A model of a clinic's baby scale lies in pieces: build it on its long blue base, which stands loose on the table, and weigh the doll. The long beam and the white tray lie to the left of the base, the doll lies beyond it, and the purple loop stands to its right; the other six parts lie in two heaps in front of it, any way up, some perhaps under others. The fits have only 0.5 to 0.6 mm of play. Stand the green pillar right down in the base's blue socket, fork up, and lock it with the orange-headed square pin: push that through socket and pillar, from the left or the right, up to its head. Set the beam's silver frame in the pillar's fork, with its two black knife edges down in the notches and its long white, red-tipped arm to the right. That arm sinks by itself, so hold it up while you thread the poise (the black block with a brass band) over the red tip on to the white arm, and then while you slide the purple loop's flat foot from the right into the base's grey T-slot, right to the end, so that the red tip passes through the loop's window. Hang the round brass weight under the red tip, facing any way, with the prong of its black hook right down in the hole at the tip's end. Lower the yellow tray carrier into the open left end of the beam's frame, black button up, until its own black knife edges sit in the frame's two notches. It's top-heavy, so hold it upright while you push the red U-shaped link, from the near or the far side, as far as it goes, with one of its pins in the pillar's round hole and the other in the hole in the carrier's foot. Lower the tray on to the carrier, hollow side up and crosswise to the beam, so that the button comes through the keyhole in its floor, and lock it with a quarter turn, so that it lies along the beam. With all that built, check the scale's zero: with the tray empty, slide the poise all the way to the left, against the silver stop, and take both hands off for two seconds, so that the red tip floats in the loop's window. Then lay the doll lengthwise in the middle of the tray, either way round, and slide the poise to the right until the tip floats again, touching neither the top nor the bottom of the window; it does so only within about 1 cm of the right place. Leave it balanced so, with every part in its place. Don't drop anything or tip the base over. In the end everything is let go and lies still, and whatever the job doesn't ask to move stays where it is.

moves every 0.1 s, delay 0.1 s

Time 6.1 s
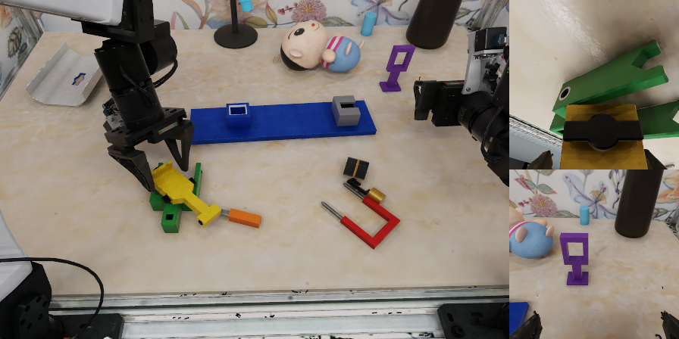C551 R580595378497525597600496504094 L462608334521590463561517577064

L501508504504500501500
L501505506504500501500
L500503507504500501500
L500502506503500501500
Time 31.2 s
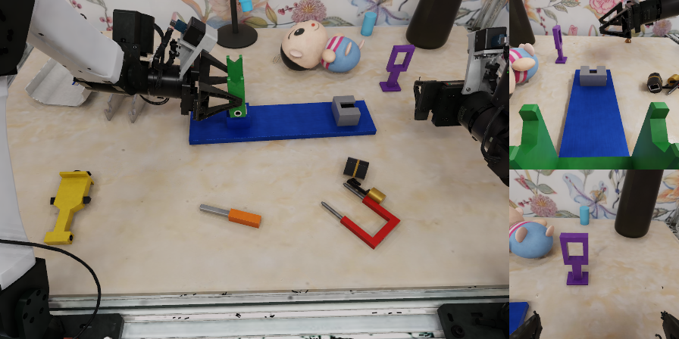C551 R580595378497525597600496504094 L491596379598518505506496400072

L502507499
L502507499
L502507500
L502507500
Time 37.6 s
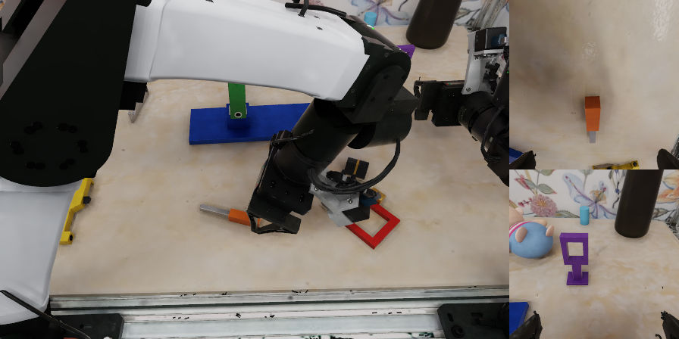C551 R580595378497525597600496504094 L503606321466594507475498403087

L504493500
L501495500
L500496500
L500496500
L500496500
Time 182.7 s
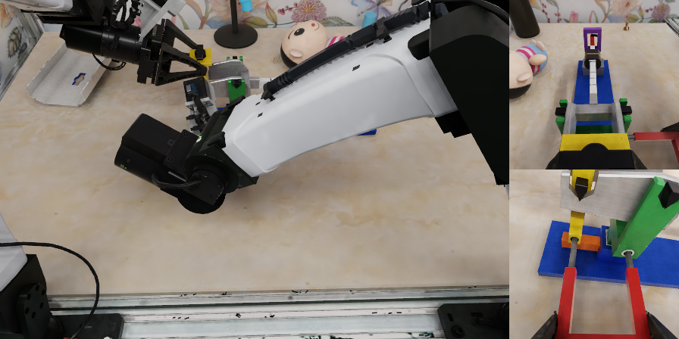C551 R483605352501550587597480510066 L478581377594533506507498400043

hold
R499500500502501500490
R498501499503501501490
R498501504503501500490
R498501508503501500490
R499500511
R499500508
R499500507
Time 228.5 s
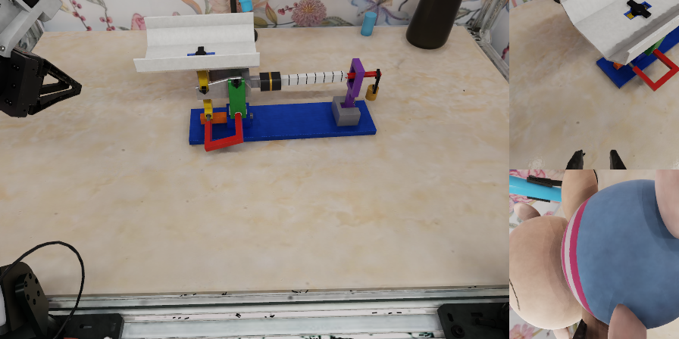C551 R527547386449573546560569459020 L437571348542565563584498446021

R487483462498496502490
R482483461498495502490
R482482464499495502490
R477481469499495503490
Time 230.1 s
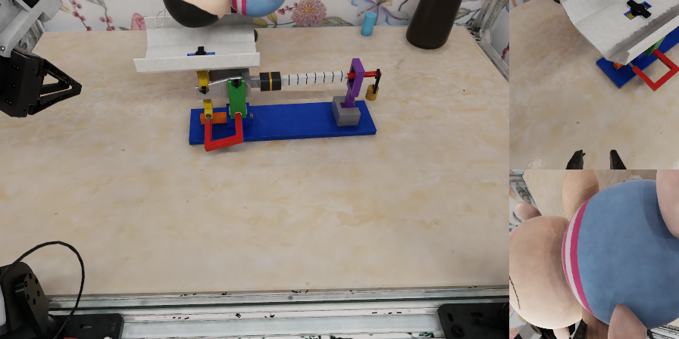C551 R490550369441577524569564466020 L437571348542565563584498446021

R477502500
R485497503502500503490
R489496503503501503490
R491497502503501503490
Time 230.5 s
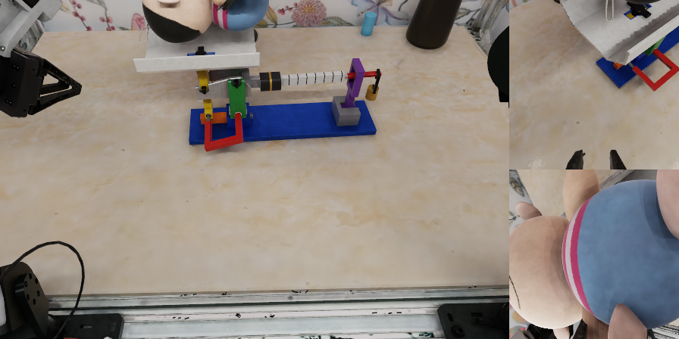C551 R486553368441578521570562466020 L437571348542565563584498446021

R491499500503501503490
R491501499503501503490
R492498499503501504490
R492491499505501505490
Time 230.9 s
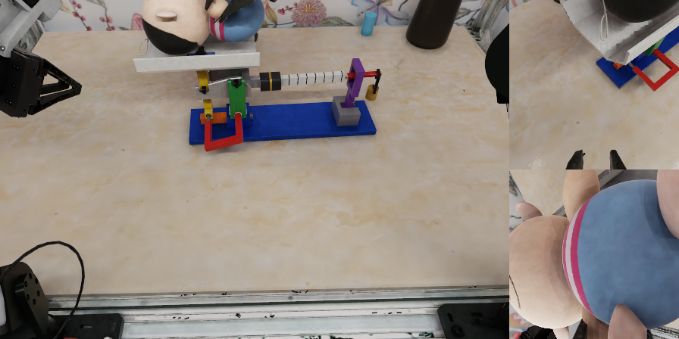C551 R484560368443580519572560464020 L437571348542565563584498446021

R493484499506501506490
R494479498506501506490
R496477498506501506490
R498477498506501506490
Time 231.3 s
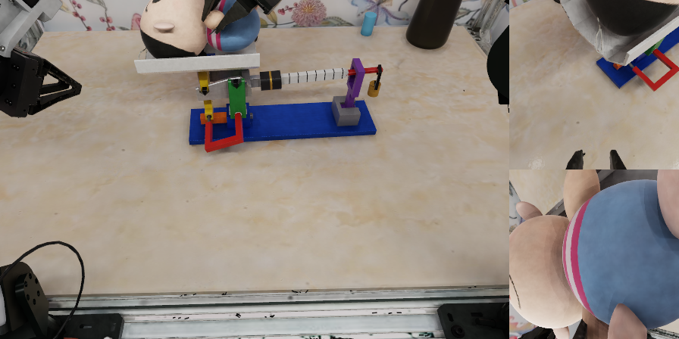C551 R483562368442579519571560465020 L437571348542565563584498446021

R499477498505501505490
R499477498505501505490
R499477498505501505490
R499478498505501505490
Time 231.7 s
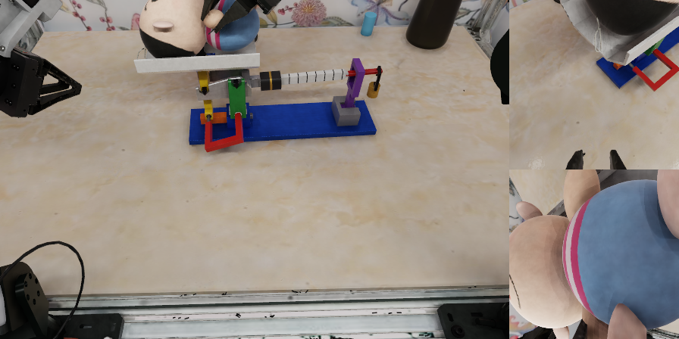C551 R483559368441578521570563466020 L437571348542565563584498446021

R499484498504500504490
R499494500
R499505502
R499510502
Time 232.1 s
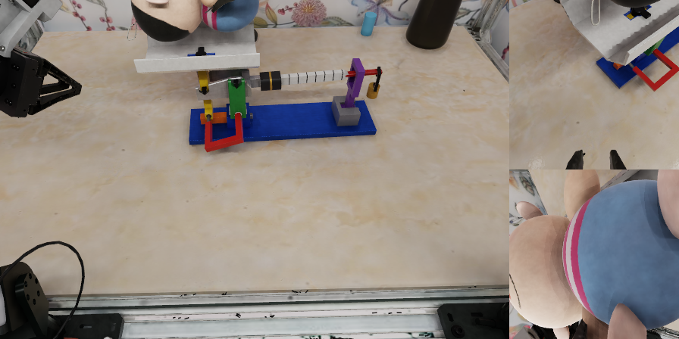C551 R483553368438574525567567468020 L437571348542565563584498446021

R499510501
R499509501
R499507501
R499505502
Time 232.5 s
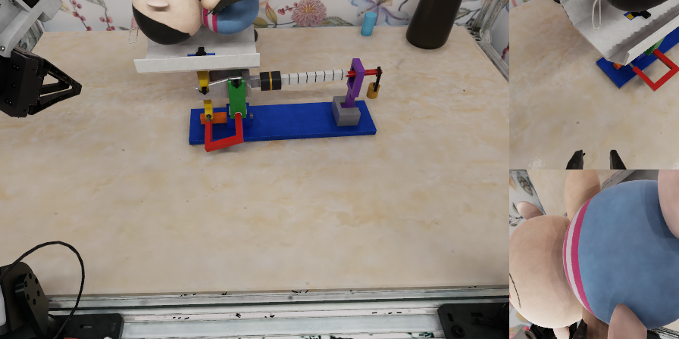C551 R483554367438575524568566468020 L437571348542565563584498446021

R499505502
R499505501
R499503501
hold
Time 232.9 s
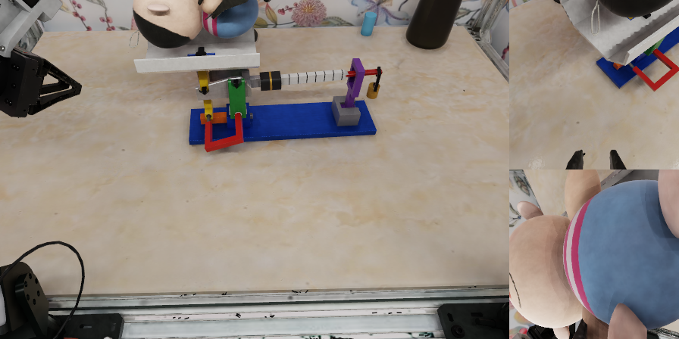C551 R482556368439576523568565467020 L437571348542565563584498446021

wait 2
R500507500502499501490
R499513500503499502490
R500513499503498502490
R500498499505498504490
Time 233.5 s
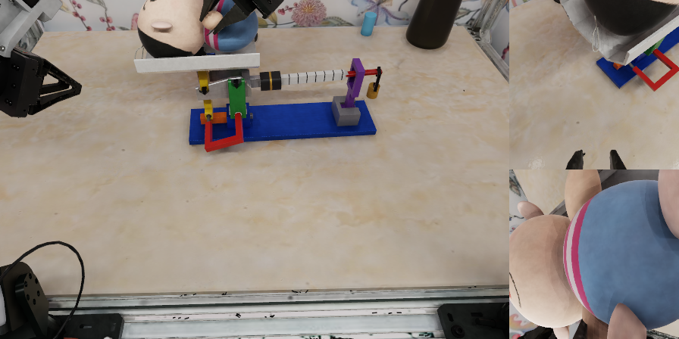C551 R482563369440576523569564467020 L437571348542565563584498446021

R502495497504499503490
R502498497503499502490
R503498497503499502490
R503499496
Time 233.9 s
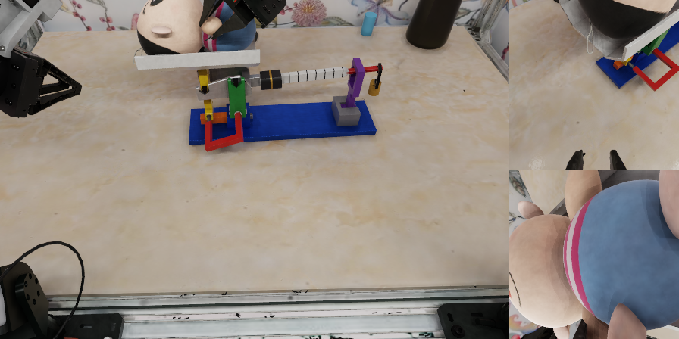C551 R481564369437574525567567469020 L437571348542565563584498446021

R504499495
R504499495
R504499495
R505499494
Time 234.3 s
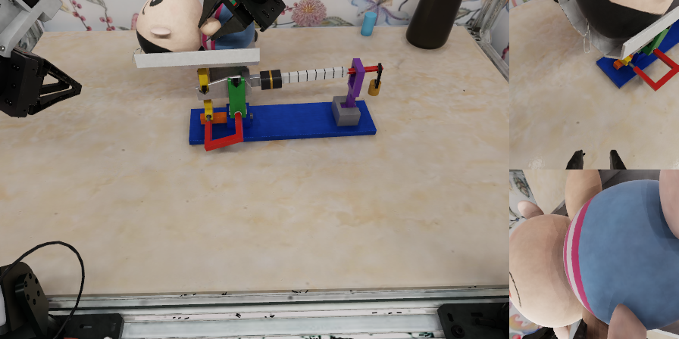C551 R481565369437573526566569470020 L437571348542565563584498446021

R505500494
R506500493
R506501493
R506501493
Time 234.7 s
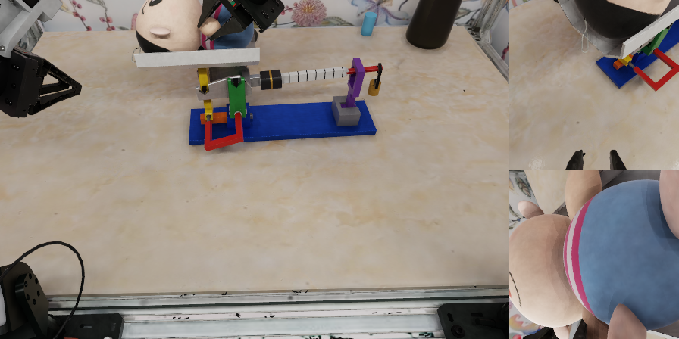C551 R481565370436572526566569470020 L437571348542565563584498446021

R506501493
R506502493
R506502493
R506503493
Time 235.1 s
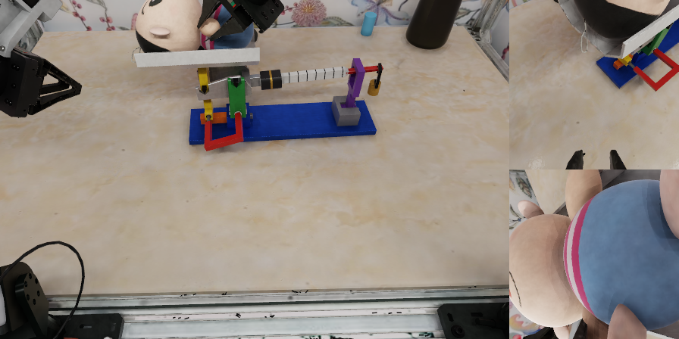C551 R481565370436572527566569471020 L437571348542565563584498446021

R507503492498499498490
R507503492498499498490
R507503492498499497490
R507502492498500497490
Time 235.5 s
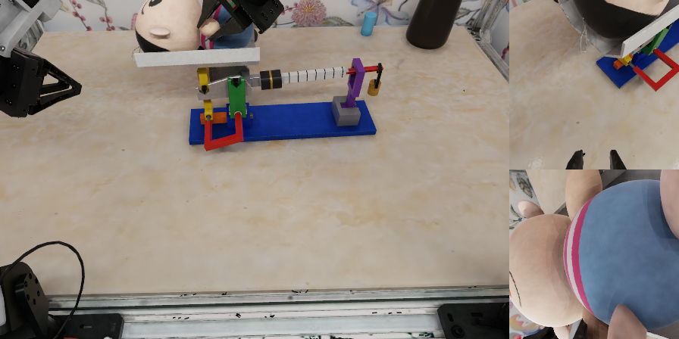C551 R481565370436572527566570471020 L437571348542565563584498446021

R507502492498500497490
R507502492498499498490
R506502492498499498490
R506503492498499498490
R504503495498500498490
R504503496
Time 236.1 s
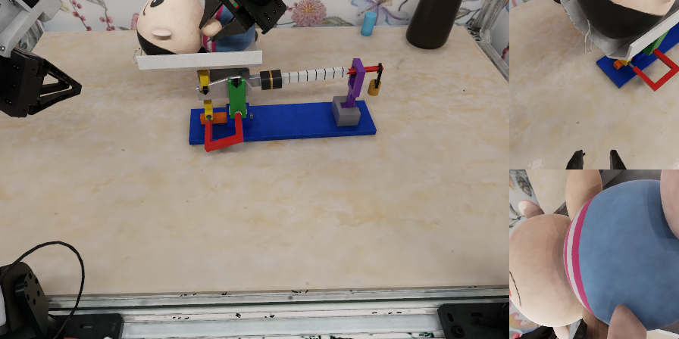C551 R482565369436572526566569471020 L437571348542565563584498446021

R502504497
R502503498
R501503498
R501502498
R501502499
R501502499
R500502500
R500502500
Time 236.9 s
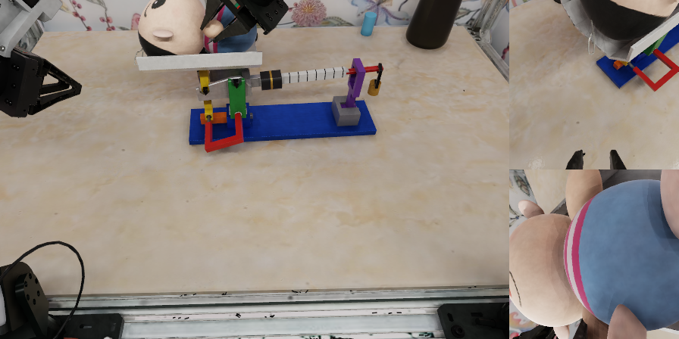C551 R482565368436573526567569471020 L437571348542565563584498446021

R500502500
R500502500
R500502500
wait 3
R500502500499500500525
R500502500499500500525
R500501501499500500521
R495495506503500502500
R494493507504500503500
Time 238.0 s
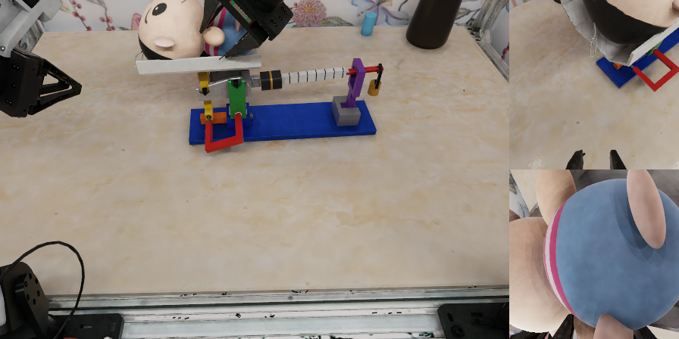C551 R484567366439576523569565468043 L437571348542565563584498446021

R494493508504500503500
R494493507504500503500
R494494506503500503500
R496494505503500503500
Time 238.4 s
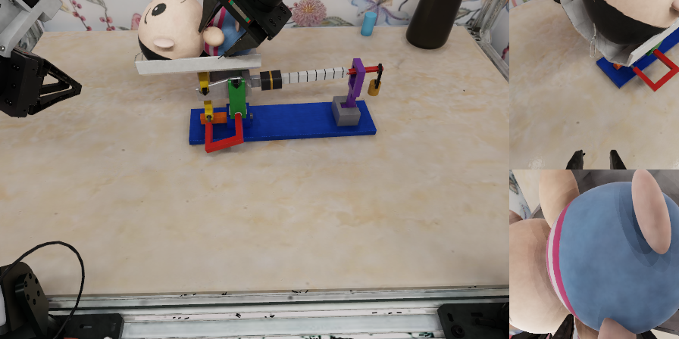C551 R483567367439575524569566469043 L437571348542565563584498446021

R497494503502500502500
R498495502
R499496501
R500498501
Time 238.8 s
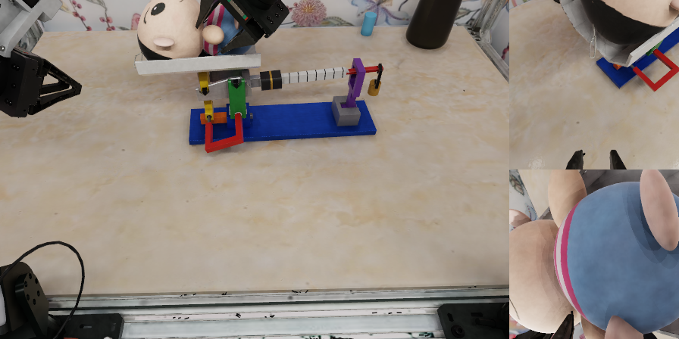C551 R482566368437574525567567470043 L437571348542565563584498446021

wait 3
R512487497
R524474493
R530463489501500499500
R534453485502500499500
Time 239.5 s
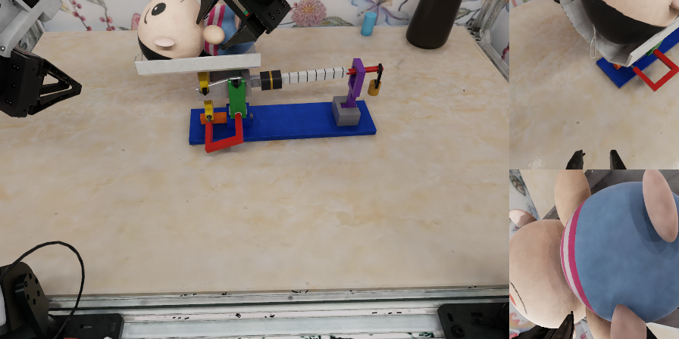C551 R485563368438575525568567469043 L437571348542565563584498446021

R532459481506499497500
R530472478508499494500
R535495475511500489500
R540513475514502484500
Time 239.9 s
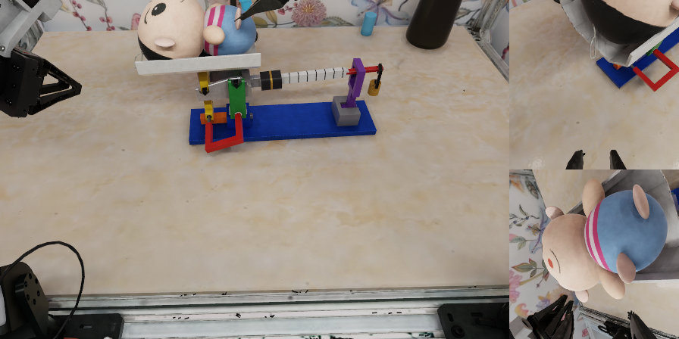C551 R493552364439573531568568473043 L437571348542565563584498446021

R540522475518502481500
R537519480523502482500
R534516487526502483500
R534516491528503483500
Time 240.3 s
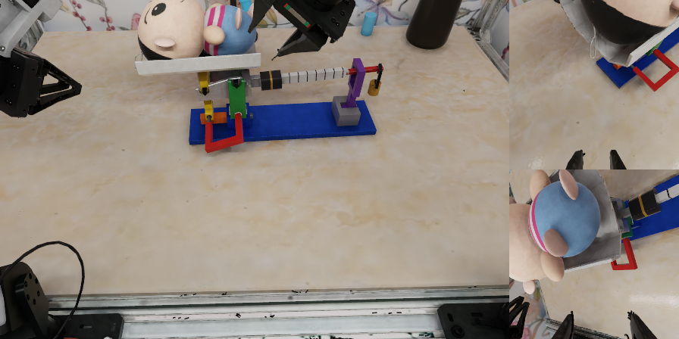C551 R504562353453578541580557482043 L437571348542565563584498446021

R530515497528504483500
R527516500528504483500
R522515505528505483500
R520515508528505483500
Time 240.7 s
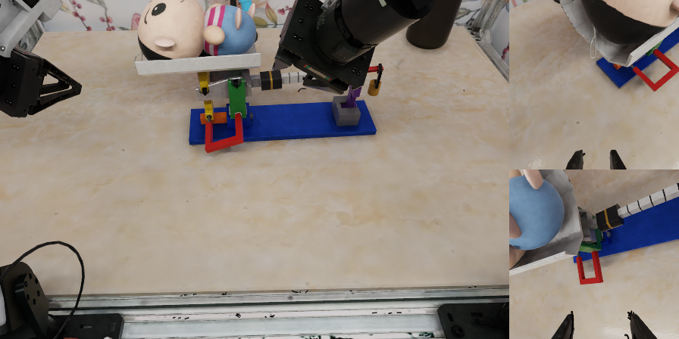C551 R511572349468572561590544495043 L437571348542565563584498446021

R516514512528505483500
R514512515528506484500
R509511519528506484500
R505513522528506483500
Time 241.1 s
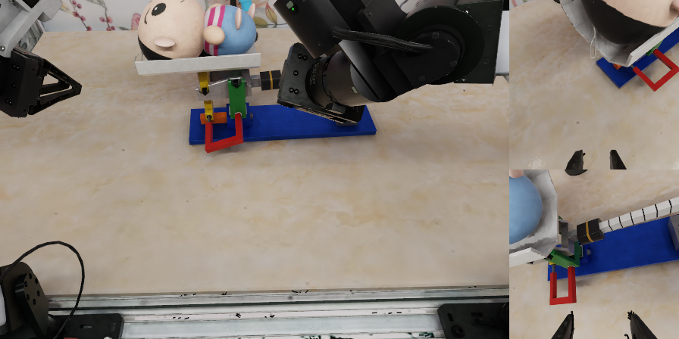C551 R513578351478562576595532501043 L437571348542565563584498446021

R502517525527506482500
R500518525527505482500
R500514525526505483500
R499508523524505486500
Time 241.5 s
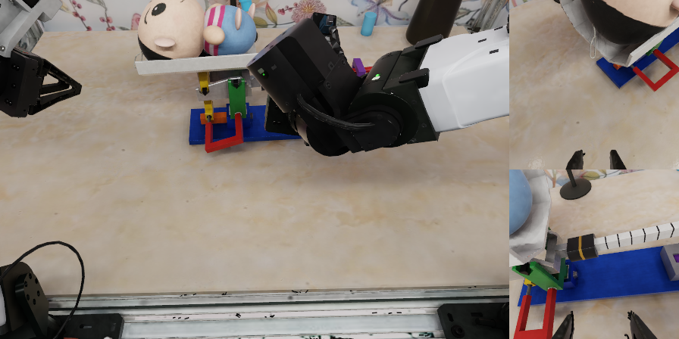C551 R511588358490546588599513504043 L437571348542565563584498446021

R500503520521505489500
R500498517516504492500
R501497513512503494500
R502497511509503496500
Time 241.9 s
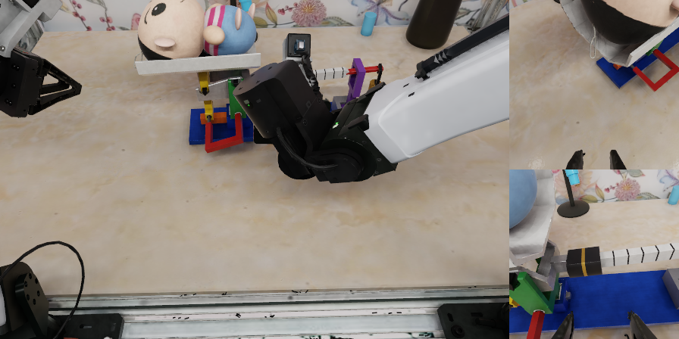C551 R508591363494533594600504504043 L437571348542565563584498446021

R504499509506503496500
R504501508505503496500
R504501509504503496500
R504501510504503497500
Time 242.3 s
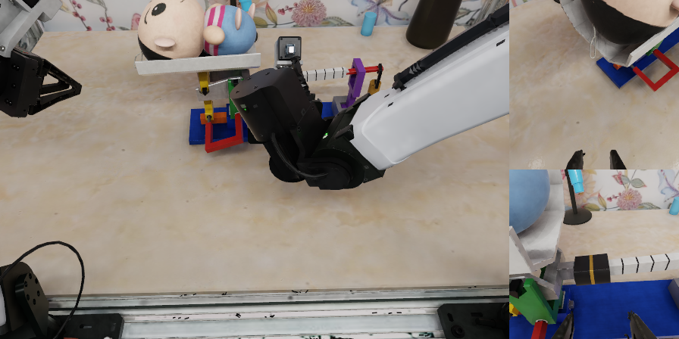C551 R506592365495529596600502505043 L437571348542565563584498446021

R505499509503503497500
R505497506503503498500
R506496504502503498500
R506497503502503498500
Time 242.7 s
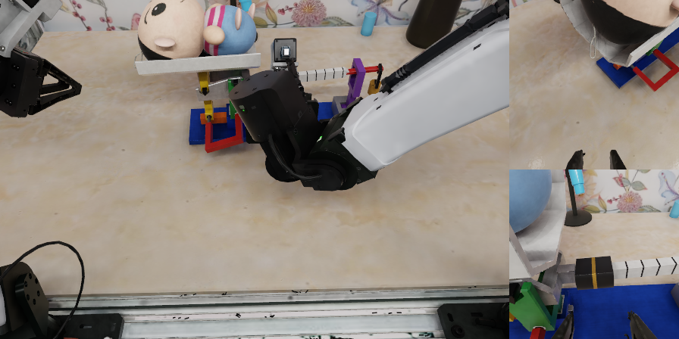C551 R506592366495527596600501505043 L437571348542565563584498446021

R507498503502503498500
R507499503501503498500
R506500502501503498500
R505500501
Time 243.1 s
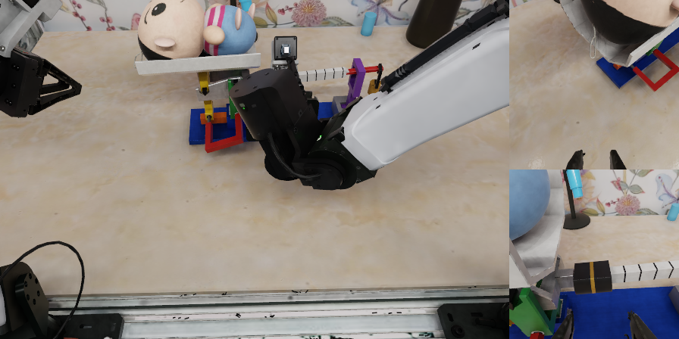C551 R507592367497526597600500503043 L437571348542565563584498446021

R503501500
hold
hold
hold
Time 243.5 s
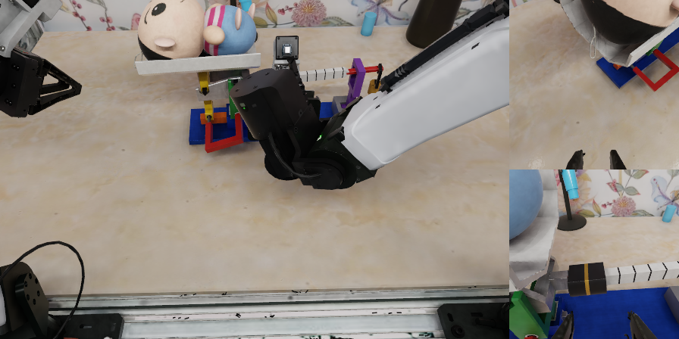C551 R507592367498525597600499502043 L437571348542565563584498446021

hold
R501502502499499500531
R501503504499499501531
R501504506499499501517
R498505507
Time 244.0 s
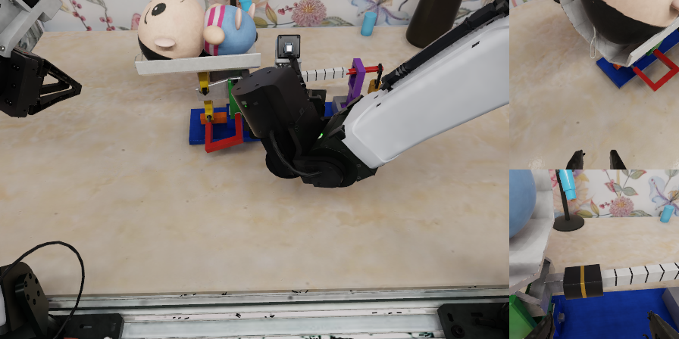C551 R509592369500525597600499500074 L437571348542565563584498446021

R496505508
R494503508500497501500
R493501510500497502500
R492499510500497503500
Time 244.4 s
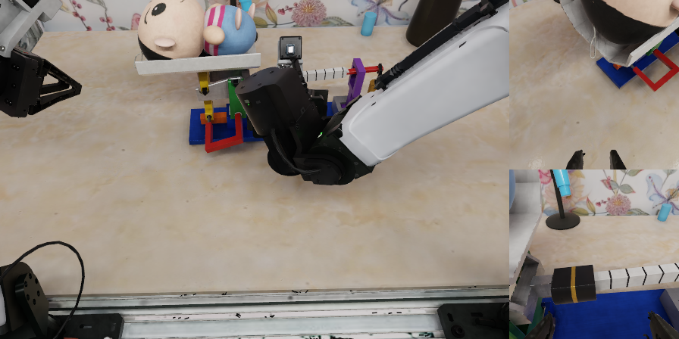C551 R510594371501526597600497499074 L437571348542565563584498446021

R492499510500496503500
R493500509500496502500
R492501509500496502500
R492501508500496502500
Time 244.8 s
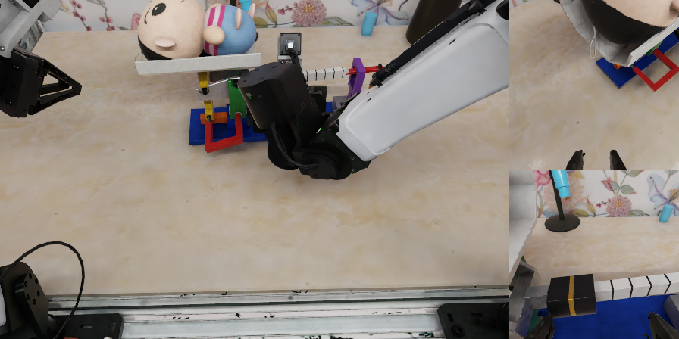C551 R509595374501526597600498500074 L437571348542565563584498446021

R492500506500497503500
R494498505500497503500
R493498502500497503500
R493498501500497502500
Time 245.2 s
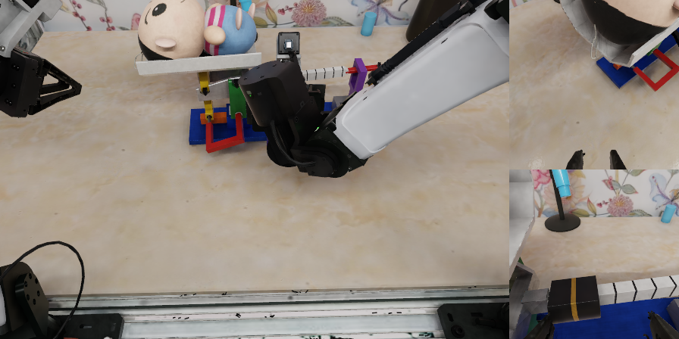C551 R509595375501526597600498500074 L437571348542565563584498446021

R493498501500497502500
R494498501500498502500
R496499500
R498500500
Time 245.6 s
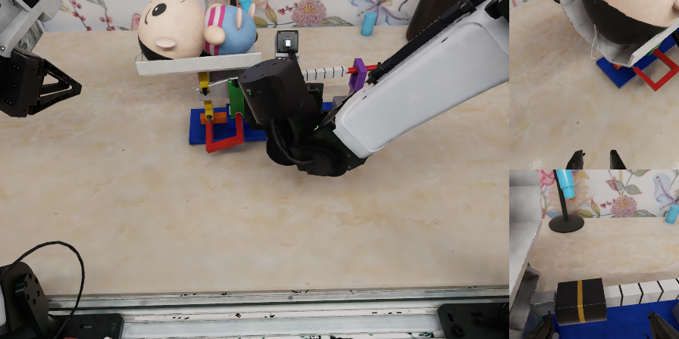C551 R508594375498526597600499502074 L437571348542565563584498446021

hold
hold
hold
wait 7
R504499500500502500472
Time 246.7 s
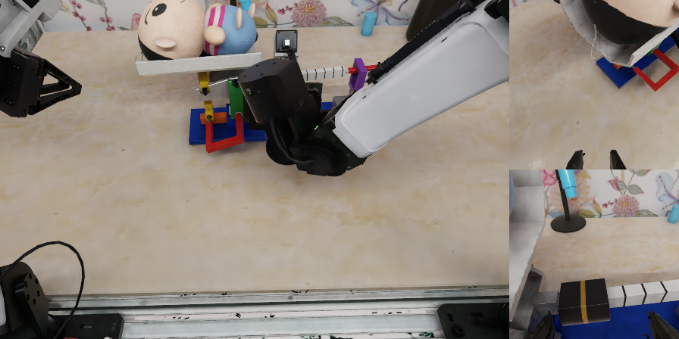C551 R508595375498526597600500502074 L437571348542565563584498446021

R508499500500504500472
R511498501500505500485
R514498501500506500500
R516497501500507499500
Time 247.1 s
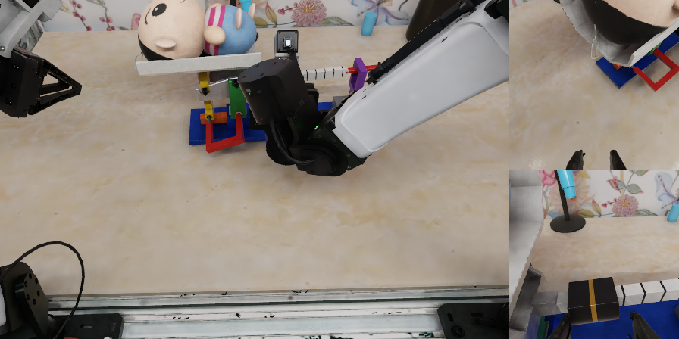C551 R508595375499526597600500501047 L437571348542565563584498446021

R518496501501508499500
R517495501501508499500
R515495500501506500500
R512495500501505500500
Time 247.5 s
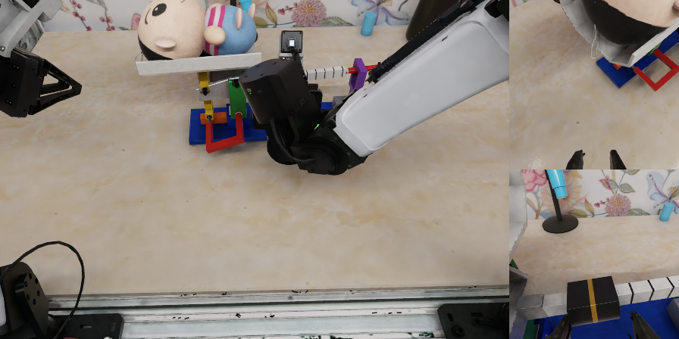C551 R511595376503526597600500497047 L437571348542565563584498446021

R510495500501504500500
R510495499501504499500
R509495499500504499500
R508496499500503500500
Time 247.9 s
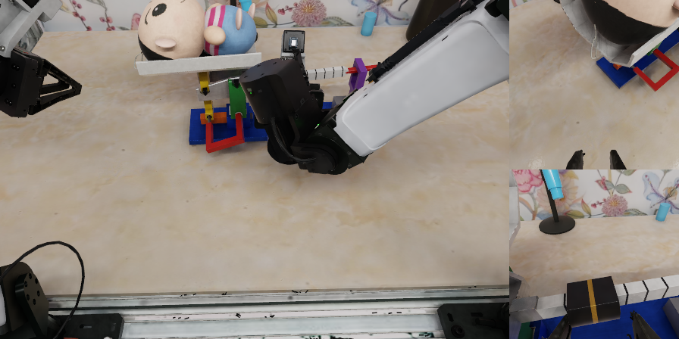C551 R512595376505526597600499495047 L437571348542565563584498446021

R506495500
R503495500
R502498499
hold
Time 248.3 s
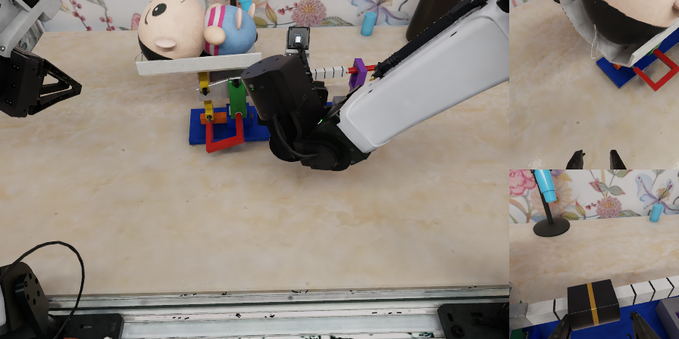C551 R513593376507525597600500493047 L437571348542565563584498446021

R500502499
hold
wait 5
R505500500
R509499501
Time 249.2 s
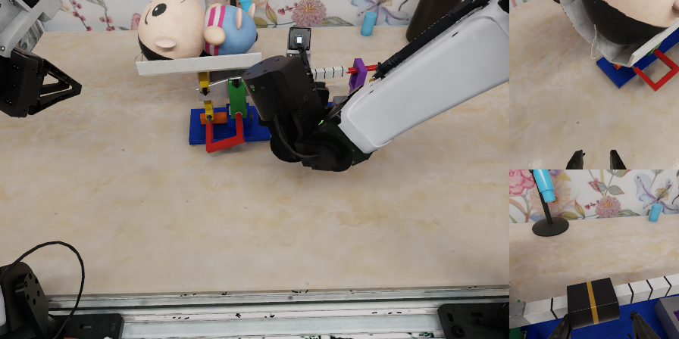C551 R514594376507526596600500493047 L437571348542565563584498446021

R512498501
R510496503
R507497503
R505497503
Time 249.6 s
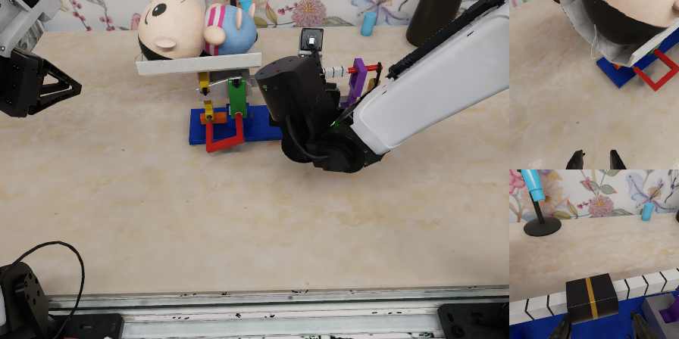C551 R519594376509526596600500491047 L437571348542565563584498446021

R504498503501497500500
R504497503501497500500
R502497502
R499497502
